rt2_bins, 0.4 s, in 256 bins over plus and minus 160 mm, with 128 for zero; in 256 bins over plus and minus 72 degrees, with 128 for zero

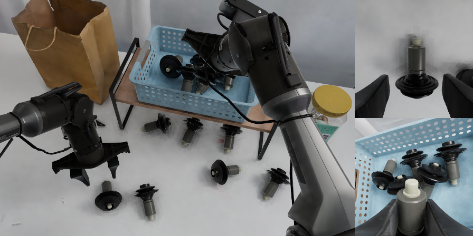R 461 -34 309, 59 27 -76, -5 -93 -37, 26. L 249 181 86, -17 -10 -98, 52 -85 0, 55. Camera 22 -62 729, 55 13 -82, 24 -97 0

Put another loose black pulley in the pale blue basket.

0 145 133 79 123 136 128 255 123 126 93 128 129 128 112
